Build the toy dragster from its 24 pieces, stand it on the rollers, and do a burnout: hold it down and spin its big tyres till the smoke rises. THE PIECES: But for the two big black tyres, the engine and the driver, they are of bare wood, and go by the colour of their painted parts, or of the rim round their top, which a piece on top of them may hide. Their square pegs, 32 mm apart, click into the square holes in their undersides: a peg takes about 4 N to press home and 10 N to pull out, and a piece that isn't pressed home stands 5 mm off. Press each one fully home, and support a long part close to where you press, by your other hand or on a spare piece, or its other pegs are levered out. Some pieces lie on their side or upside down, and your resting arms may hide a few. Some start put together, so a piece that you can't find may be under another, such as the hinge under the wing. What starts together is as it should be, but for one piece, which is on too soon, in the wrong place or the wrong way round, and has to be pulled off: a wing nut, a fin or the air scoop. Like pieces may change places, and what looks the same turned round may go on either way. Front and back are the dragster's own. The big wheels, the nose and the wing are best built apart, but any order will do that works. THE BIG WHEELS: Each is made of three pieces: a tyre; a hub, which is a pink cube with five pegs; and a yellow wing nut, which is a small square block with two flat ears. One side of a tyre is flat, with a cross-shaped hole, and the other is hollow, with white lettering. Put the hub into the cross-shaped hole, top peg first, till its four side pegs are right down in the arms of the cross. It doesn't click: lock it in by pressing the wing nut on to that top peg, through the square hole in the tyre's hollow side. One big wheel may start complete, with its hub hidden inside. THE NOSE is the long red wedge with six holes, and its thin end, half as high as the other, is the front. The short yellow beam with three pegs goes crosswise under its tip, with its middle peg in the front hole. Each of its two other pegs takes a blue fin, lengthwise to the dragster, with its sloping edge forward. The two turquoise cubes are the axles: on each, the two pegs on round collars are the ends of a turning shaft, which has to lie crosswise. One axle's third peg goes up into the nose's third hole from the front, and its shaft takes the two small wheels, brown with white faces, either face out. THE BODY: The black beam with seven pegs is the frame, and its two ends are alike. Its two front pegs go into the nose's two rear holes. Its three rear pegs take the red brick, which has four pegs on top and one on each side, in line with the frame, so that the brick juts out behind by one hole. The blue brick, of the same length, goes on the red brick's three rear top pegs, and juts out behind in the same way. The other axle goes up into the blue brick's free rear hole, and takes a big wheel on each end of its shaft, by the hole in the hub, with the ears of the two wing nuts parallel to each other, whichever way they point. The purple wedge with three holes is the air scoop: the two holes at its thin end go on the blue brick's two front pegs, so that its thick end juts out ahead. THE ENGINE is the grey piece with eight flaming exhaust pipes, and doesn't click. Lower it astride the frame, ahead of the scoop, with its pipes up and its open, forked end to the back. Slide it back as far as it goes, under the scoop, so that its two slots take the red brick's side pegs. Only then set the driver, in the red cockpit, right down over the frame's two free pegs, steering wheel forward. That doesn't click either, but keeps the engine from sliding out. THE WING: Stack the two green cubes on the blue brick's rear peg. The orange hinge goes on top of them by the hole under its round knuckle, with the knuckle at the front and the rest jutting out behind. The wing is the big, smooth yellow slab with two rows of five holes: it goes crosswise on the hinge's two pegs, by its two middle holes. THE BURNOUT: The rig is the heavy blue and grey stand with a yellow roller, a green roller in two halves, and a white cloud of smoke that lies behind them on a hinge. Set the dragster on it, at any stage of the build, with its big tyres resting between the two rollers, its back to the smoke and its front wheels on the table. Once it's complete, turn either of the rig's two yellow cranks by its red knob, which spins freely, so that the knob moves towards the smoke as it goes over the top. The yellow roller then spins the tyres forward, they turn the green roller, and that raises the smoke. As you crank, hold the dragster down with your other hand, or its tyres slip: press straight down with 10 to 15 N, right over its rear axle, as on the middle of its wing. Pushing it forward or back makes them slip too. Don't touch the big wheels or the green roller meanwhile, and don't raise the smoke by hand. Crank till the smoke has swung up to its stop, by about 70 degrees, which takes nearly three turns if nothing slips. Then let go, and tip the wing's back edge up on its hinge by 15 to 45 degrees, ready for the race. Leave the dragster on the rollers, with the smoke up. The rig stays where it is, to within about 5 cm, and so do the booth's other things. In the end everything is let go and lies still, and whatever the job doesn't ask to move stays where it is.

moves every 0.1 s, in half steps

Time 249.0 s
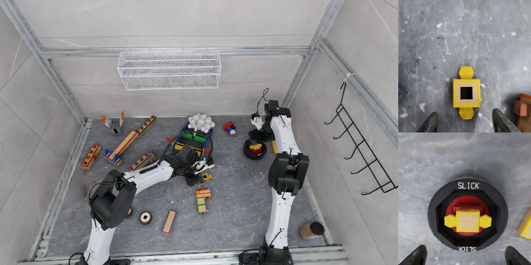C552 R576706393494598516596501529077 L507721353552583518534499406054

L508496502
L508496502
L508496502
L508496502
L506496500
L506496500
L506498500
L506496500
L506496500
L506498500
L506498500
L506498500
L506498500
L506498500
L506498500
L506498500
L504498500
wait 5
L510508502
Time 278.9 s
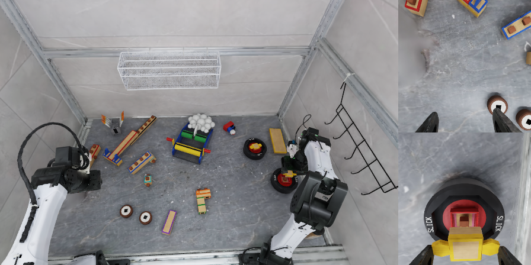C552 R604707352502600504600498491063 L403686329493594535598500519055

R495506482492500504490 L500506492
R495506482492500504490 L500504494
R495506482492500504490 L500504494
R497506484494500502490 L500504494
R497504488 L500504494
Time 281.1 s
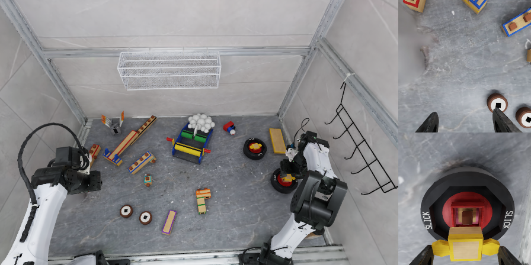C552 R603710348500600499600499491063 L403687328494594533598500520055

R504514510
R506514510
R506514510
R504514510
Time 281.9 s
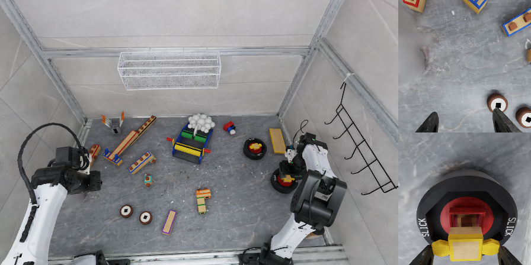C552 R603712348501600500600499491063 L403687328494594533598500520055

R504506508
R502506508
R502506506
R504506506
R504506506
R502506508
R502506506
R502506506
R504506506
R504506506
R502502510
R501498512
R501500512
R503504514
R505504514
R505506514
R507506514
R505504512
R505504512
R505502512
R505504512
R505502512
R503502512
R503502512
R505502512
R505502512
R505502512
R503502512
R503504512
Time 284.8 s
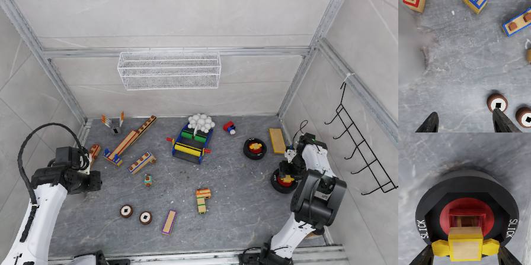C552 R603713348501600499600499491063 L403687328494594533598500520055

R505502512
R505500512
R506500510
R504500510
R504500510
R504500510
R504498510
R504500510
R504500510
R506500510
R506500510
R504496510
R502492510506500498490
R504492510506500498490
R504494510506502496490
R502498510506502498490
R502500508
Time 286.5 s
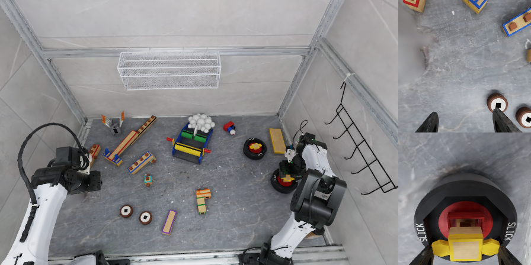C552 R604713349501600501600499491063 L403687328494594533598500520055

R502500506
R500498504
R500498504
R500498504
R500498504
R500496504
R500496504
R500496502
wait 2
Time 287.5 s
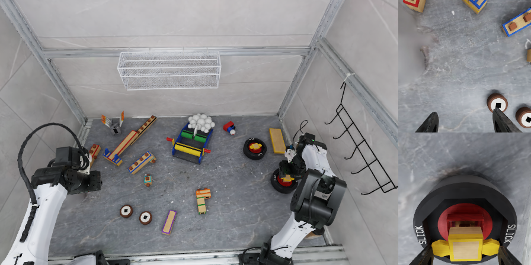C552 R604714350502600501600498491063 L403687328494594533598500520055

R500496502
R500496504
R500496502
R500502504
R500508504500500500490
R500508504
R500506506
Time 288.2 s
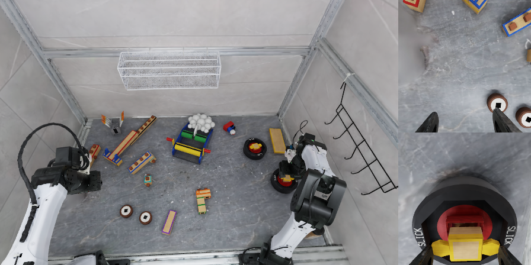C552 R604714350502600502600498490063 L403687328494594533598500520055

R498506506
R498506506
R498508506
R498508506
R498510506
R498512504
R496518500496498502490
R494524494494498504490
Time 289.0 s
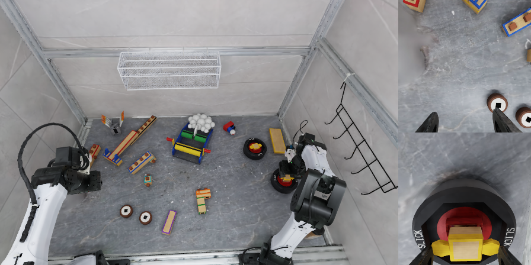C552 R604714350502600503599498490063 L403687328494594533598500520055

R493530488490498504490
R491536482488498505490
R487546473484498507490
R483558467480500509490
R483560467480500509490
R483564467480498509490
R489548477486498507490
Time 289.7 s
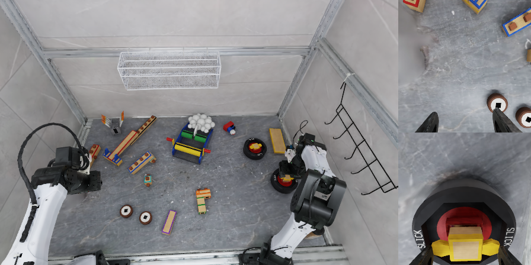C552 R604714350503600503599498490063 L403687328494594533598500520055

R494534490492498504490
R498522498496500502490
R502510504500500500490
R502510504
R500510504
R500516502
R498520498496498502490
R498520498
R498520498
R498520498
R498520498
R498520498
R498518498
R498518498
R498518498
R498518498
R498518498
R498518498
R498518498
R498518498
R498512496498500500490
R496504494500500500490
R496506494
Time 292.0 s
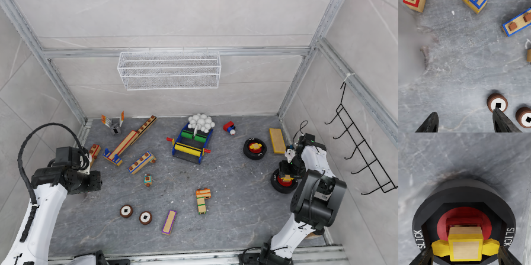C552 R604714350503600504599498490063 L403687328494594533598500520055

R494508494
R494508492
R494508492
R492508490
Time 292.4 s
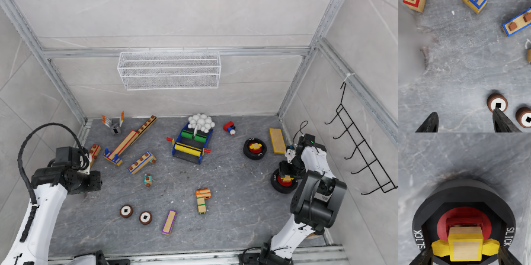C552 R604714350503600505599497490063 L403687328494594533598500520055

R493508488
R493510488
R493512488494500502490
R493518486492500504490
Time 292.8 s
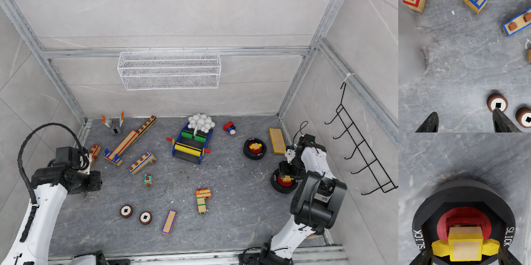C552 R604714350504600506599497490063 L403687328494594533598500520055

R493524486490500506490
R491532484488500505490
R491538482486500507490
R487548471480500509490
R484558463475500511490
R484562463475500511490
R484566463475500511490
R489550475482500507490
R495534488490500504490
R498522496494500502490
R502510506500500500490
R502510506
R502512504
R500516502498500502490
R498520498496500502490
R498520498
R498520498
R498520498
R498520498
R498520498
R498520498
R498520498
R498520498
R498520498
R498520498
R498520498
R498520498
R498520498
R498506500
R500494500498500500490
R500482500
R500474500500500500490
R500474500
R502474504
R504474508
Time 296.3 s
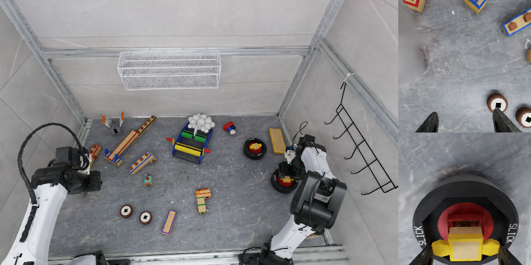C552 R604714349503600504599498490063 L403687328494594533598500520055

R506474510
R506474510
R504476510
R504480508
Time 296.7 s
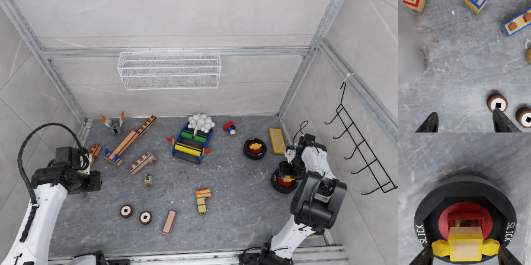C552 R604714349503600504599498490063 L403687328494594533598500520055

R504480508
R504480508
R504482508
R504482508
R504482508
R504482508
R504480508
R504482508
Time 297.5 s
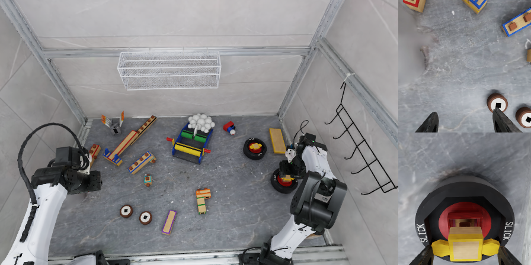C552 R604713350503600504599497490063 L403687328494594533598500520055

R502486504
R502490502
R502490502
R502490502
R502490502
R502490502
R502490504
R500490504
R502490504
R502490502
R502490502
R502494502500500500490
R502496502498502500490
R502498502498502502490
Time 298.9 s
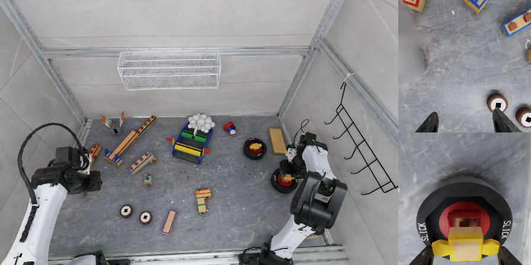C552 R604712350503600505599497490063 L403687328494594533598500520055

R502504500496502502490
R500508498494502504490
R500512498494502504490
R500514498494502504490
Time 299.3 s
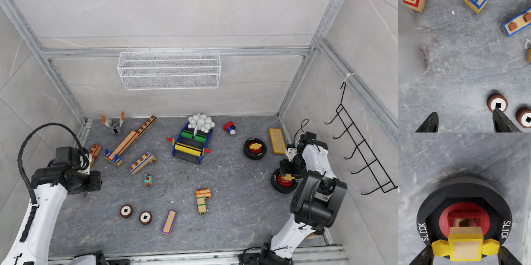C552 R604712350503600503599498490063 L403687328494594533598500520055

R500514498
R500510500
R500508502
R500508500
R500506500
R500508500
R500506500
R500506500
R500506500
R500508500
R500506500
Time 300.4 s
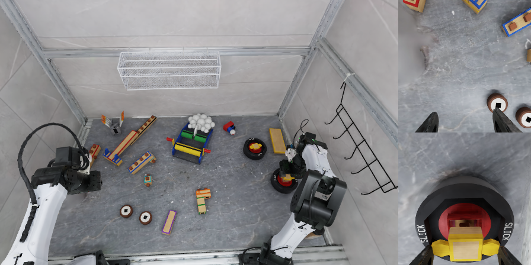C552 R604713350502600502599498490063 L403687328494594533598500520055

R500506502
R502504500
R502504502
R502504502
R500504502
R500504502
R500504502
R502504500
R502504500
R500504502
R498506500
R498506500
R498508498
R498510498
R498512496
R498516496
R498520494
R496522492
R495528488494500502490
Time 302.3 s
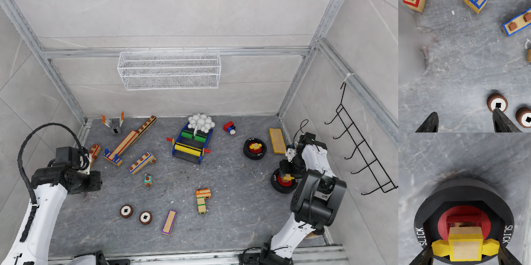C552 R604714350502600503599498490063 L403687328494594533598500520055

R495532486494500504490
R495534484492500504490
R493538482490500506490
R487544475486500505490
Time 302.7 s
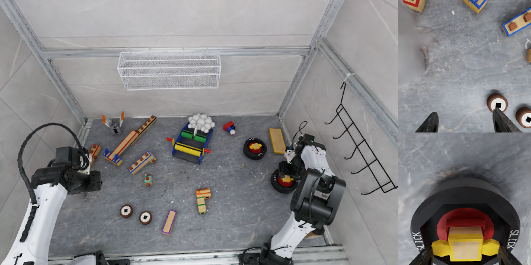C552 R604716350502600501599499490063 L403687328494594533598500520055

R485548467482500507490
R485548467482500507490
R487550469484500507490
R493530480492500504490
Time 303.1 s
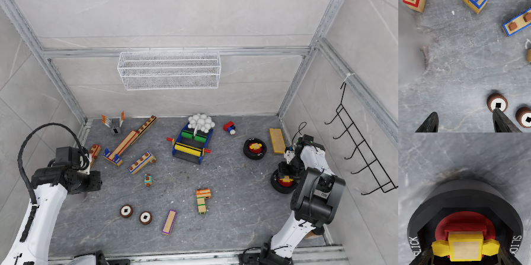C552 R604717350501600501599499490063 L403687328494594533598500520055

R496512492498500502490
R500502498502500500490
R502490506506500496490
R502490506506500496490
R502490506506500496490
R502496502504500498490
R500500498
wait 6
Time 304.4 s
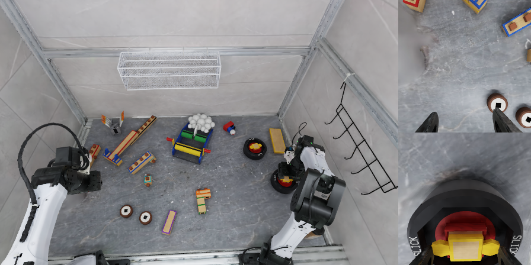C552 R604717350502600502599498490063 L403687328494594533598500520055

hold
hold
hold
R500500500498500500516 L509506512504508498500
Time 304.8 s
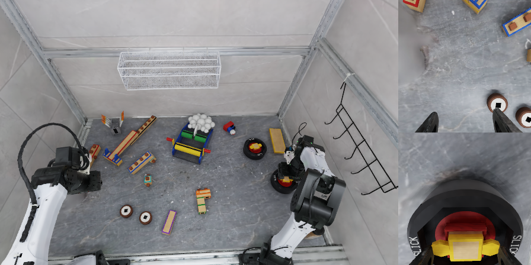C552 R604717350502600503599498490063 L403687328494594533598500520055

R500500500498500500516 L519512523508516494500
R500500500498500500514 L529516533510522492500
L534514544514526491500
R500470498500500500500 L536516554516534493500
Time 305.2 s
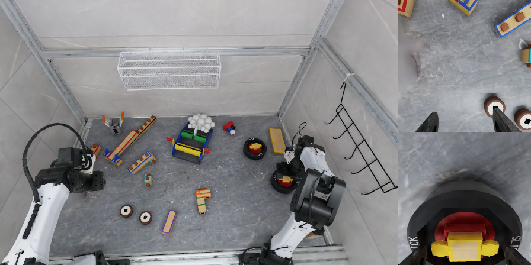C552 R604717350502600503599498490077 L405690331499594535599496513055

R498440498 L539522558518542495500
R500436500 L532516547514536497500
R498422500 L534516552516540497500
R494422492 L535516558518544497500
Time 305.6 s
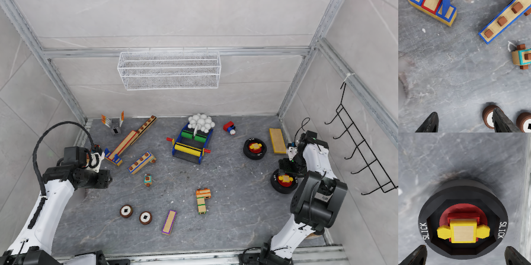C552 R604709351503600504599498490077 L409694337508592539600493496055

R494454490 L539524562520550497500
R496484492496500502500 L543528564520554497500
R496502492 L543522568522556497500
R498502494 L545514572526556497500
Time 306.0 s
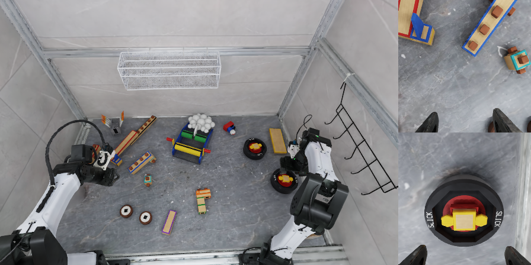C552 R604705350503600504599498490077 L414701344518590540596492473055

R498502494 L545510574528558495500
R498502494 L547504578530558495500
R498502494 L547504578530558495500
R498502494 L547502578530558495500
